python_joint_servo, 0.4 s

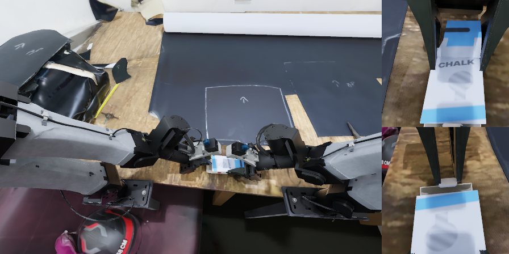R joints 54 82 6 36 -26 -19, 100 -46 19, 4 81 -58, 100 -7 -2, 47. L joints -57 77 15 19 23 20, 104 26 38, 3 -78 -63, -100 -4 0, 15. Camera -71 48 532, 52 7 -85, 5 -100 -5
right.servo_j([0.939, 1.433, 0.105, 0.625, -0.460, -0.339])
right.gripper.move(0.047)
left.servo_j([-0.998, 1.350, 0.263, 0.329, 0.405, 0.350])
left.gripper.move(0.015)

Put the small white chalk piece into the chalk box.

right.gripper.move(0.042)
left.servo_j([-0.996, 1.388, 0.261, 0.350, 0.402, 0.351])
left.gripper.move(0.012)
